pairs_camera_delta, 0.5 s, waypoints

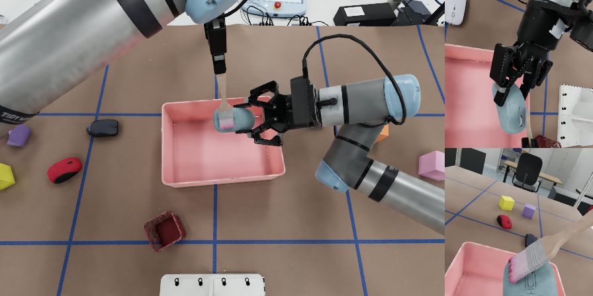R 39 -66 532, -89 8 45, -7 -100 3, 56. L -5 -153 425, 12 76 63, 10 63 -77, 6. Camera 684, 1 -34 -94

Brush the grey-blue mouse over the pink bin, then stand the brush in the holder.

R: position x=+0 y=-1 z=-2 rotation rx=+1.0 ry=-0.5 rz=-1.5 grip=-40 | L: position x=-1 y=-23 z=+0 rotation rx=+0.0 ry=+0.5 rz=+1.4 grip=-6
